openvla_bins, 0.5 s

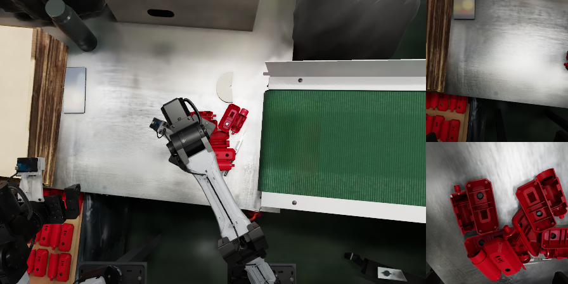R -56 5 937, -4 4 100, 47 -88 5, 95. L -358 108 764, 2 -36 93, 100 -2 -2, 95. Camera 1083, -1 -12 -99

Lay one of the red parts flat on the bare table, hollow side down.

110 133 141 124 131 112 255 128 128 128 128 128 128 255
